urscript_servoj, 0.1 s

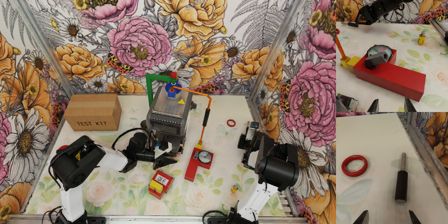R joints -23 107 33 43 -9 -5, 406 -450 47, 85 -19 -49, -22 -98 0, 44. L joints -39 112 44 43 47 17, 256 -68 95, 1 -96 -27, -100 -1 2, 30. Camera -124 -52 883, 64 1 -77, 1 -100 -1
servoj([-0.4005, 1.8713, 0.5816, 0.7589, -0.1647, -0.0896]) # right
rq_move(140) # right
servoj([-0.6851, 1.9528, 0.7696, 0.7538, 0.8270, 0.2939]) # left
rq_move(176) # left

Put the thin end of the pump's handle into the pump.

servoj([-0.3922, 1.9214, 0.6433, 0.7556, -0.0839, -0.0539]) # right
rq_move(138) # right
servoj([-0.6745, 1.9843, 0.7884, 0.7831, 0.8538, 0.3058]) # left
rq_move(175) # left
